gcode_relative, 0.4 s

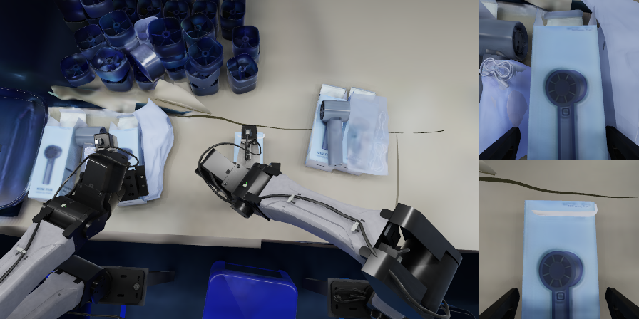R 271 -14 58, 51 -3 -86, 0 -100 4, 91. L 245 280 61, 57 12 -82, 18 -98 -2, 86. Camera 53 -4 802, 31 2 -95, 5 -100 0

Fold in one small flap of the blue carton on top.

T1 G91 G1 X0.5 Y0.1 Z11.6 A0.0 B0.0 C0.0 S91.8
T2 G91 G1 X0.0 Y-0.4 Z-6.0 A0.0 B0.0 C0.0 S85.4
